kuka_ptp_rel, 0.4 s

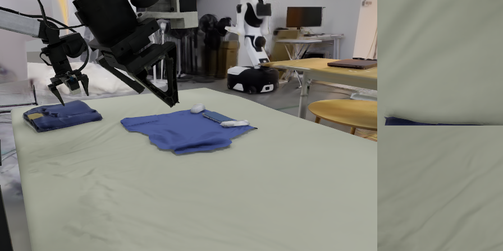R joints -13 77 99 -84 -6 -12, 276 -392 317, 50 1 -87, 3 -100 0, 92. L joints 10 86 70 -59 0 98, 313 408 145, 27 5 -96, -96 -4 -27, 87. Camera 103 -792 402, 48 83 -30, 87 -50 0

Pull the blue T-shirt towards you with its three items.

L: PTP_REL {A1 -21.14, A2 -7.67, A3 -2.03, A4 7.60, A5 -8.79, A6 -15.12}
L: GRIP(68.9)
